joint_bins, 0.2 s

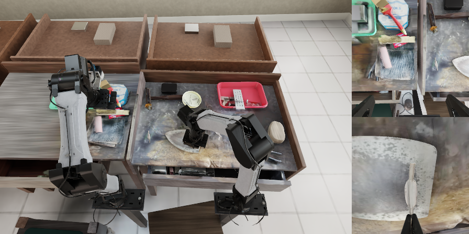R joints 38 103 63 -50 0 54, 241 -63 33, 0 0 -100, -28 -96 0, 3. L joints 14 77 97 -84 6 12, 273 299 306, 43 0 -90, 0 -100 0, 95. Camera -194 4 917, 56 2 -83, 4 -100 0

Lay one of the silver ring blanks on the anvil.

128 129 126 131 128 128 0 128 128 128 128 128 128 255
